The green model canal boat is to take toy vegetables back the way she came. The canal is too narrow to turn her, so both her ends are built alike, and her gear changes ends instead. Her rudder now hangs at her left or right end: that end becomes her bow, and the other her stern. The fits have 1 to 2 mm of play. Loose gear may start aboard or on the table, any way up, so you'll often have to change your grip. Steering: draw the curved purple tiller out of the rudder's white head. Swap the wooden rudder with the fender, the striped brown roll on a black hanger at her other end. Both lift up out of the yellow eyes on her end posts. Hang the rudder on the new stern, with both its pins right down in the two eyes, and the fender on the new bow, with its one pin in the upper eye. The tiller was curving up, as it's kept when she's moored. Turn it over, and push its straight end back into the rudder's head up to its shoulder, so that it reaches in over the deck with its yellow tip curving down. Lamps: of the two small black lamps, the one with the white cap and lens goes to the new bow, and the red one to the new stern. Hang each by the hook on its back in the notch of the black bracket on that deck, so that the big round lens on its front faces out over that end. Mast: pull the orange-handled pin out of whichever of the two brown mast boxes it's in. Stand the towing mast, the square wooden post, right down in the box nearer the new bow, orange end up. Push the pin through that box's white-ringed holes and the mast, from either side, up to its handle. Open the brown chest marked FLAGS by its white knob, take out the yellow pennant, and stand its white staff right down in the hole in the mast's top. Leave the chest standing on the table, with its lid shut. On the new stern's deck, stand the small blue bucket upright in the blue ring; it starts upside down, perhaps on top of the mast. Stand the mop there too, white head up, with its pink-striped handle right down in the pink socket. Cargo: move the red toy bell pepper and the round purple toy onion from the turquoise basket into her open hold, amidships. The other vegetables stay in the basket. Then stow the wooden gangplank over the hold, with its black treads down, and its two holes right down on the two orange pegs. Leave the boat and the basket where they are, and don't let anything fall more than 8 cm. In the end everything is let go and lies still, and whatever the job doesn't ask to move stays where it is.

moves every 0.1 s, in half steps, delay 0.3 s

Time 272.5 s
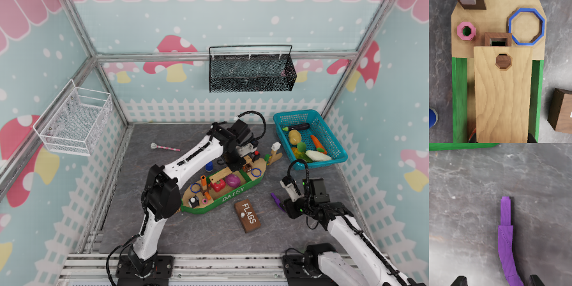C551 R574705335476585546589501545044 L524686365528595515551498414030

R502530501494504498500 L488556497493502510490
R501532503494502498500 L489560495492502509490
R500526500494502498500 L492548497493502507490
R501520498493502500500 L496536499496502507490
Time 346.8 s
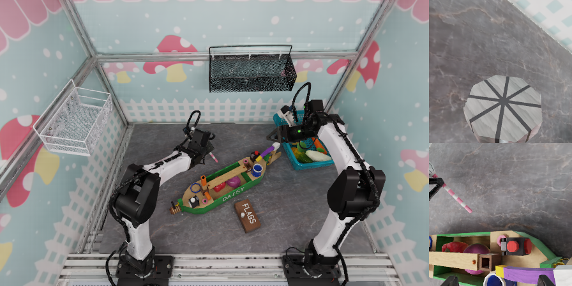C551 R560668391433566533573553542057 L491690401512564576583451528009

R492528497491496506500 L565406502541510522492
R492530497491496506500 L566404505539510521492
R493524496492496505500 L572406504539510521492
R495516497495498504500 L574416503539510521492
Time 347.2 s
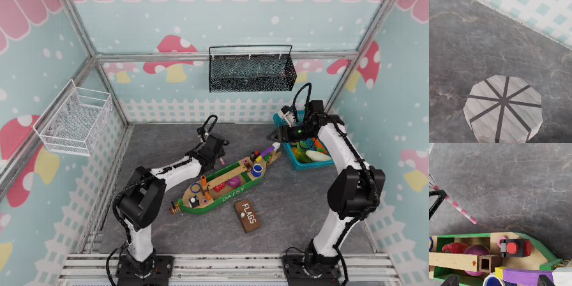C551 R560668391432566532572554543057 L503686396512557581591461514009

R497506498 L566430505535508520492
L568444501534510522492
L573446502535510523492
L556446505531506515492
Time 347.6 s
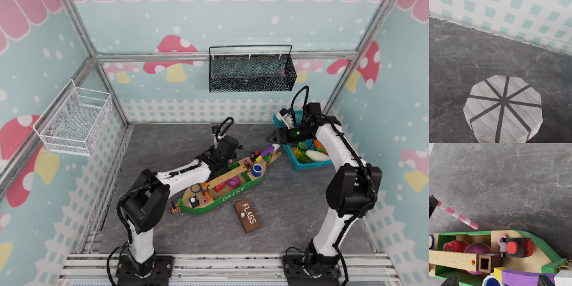C551 R559671391430565529571557542057 L514679393514548586595470501009

L559446505529506514492
L553446506530506512492
L544448510526502507492
L544454505524504506492
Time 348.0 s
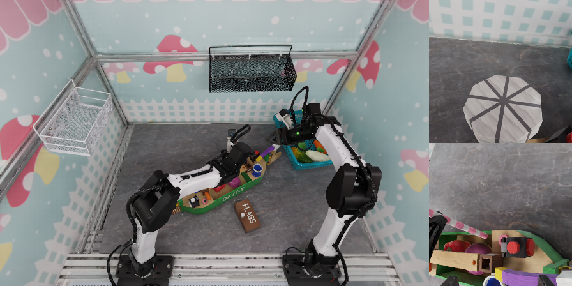C551 R559671391430565529570557542057 L526678389516542589598485489009

L541454507523502505492
L538454508524502504492
L535460508521502501492
L528466509519500500492
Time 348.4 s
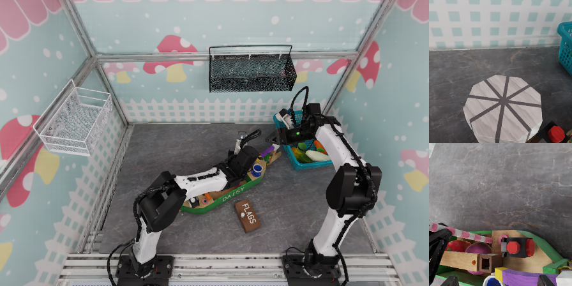C551 R559671391430565529570558542057 L532677388518537591598493484009

L524466511518498498492
L521466511517498496492
L516468513514498493492
L513472513513498492492
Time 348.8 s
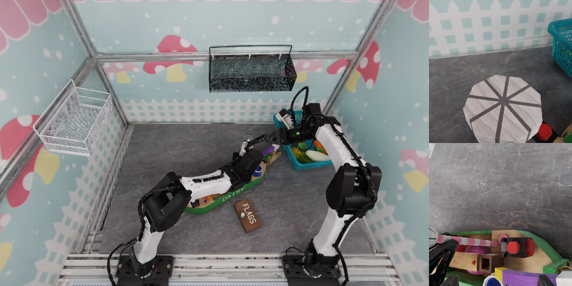C551 R559671391430565529570558542057 L536678387519534592598500480009

L510476514512496489492
L509476515512496489492
L509476515510496488492
L509476515510496488492
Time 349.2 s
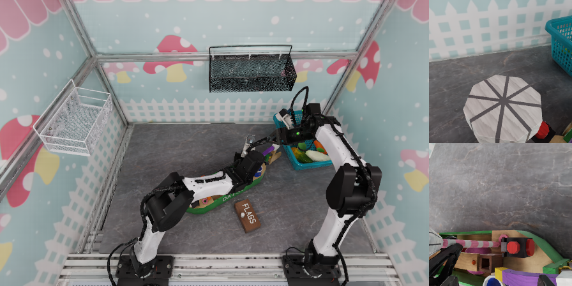C551 R559671391430565529570558542057 L537678386519533592598502479009

L508474517510496488492
L509474515510496488492
L506474516510496488492
L507472514510498488492
L508472513509500487492
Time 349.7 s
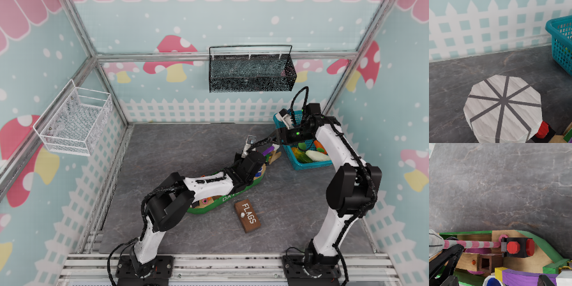C551 R559671391430565529570558542057 L538679386518533593598503480009

L511472509508500488492
L509472508506500487492
L507472507505502489492
L507474504505502489492
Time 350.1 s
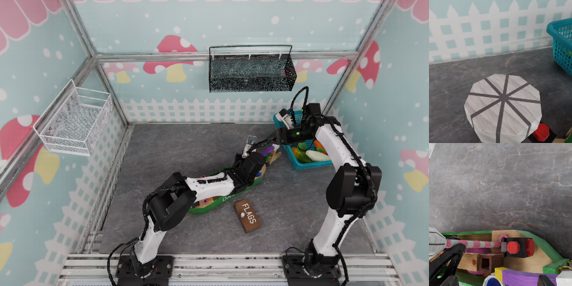C551 R559671391430565529570558542057 L538679387518531593598503481009

L505480503503502492492
L495504497
L491522492492500512492
L491526492492500512492
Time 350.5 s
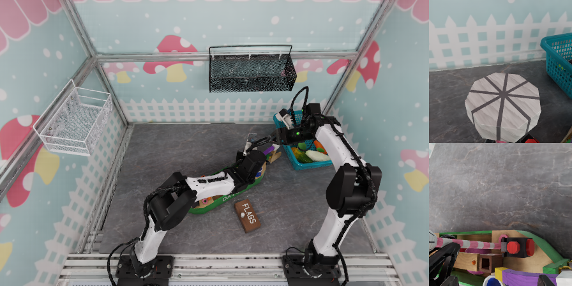C551 R559671391430565529570558542057 L540672389520523595598495480009

L491524492492500512492
L491522492492500512492
L491518492493500510492
L493512493496500507492
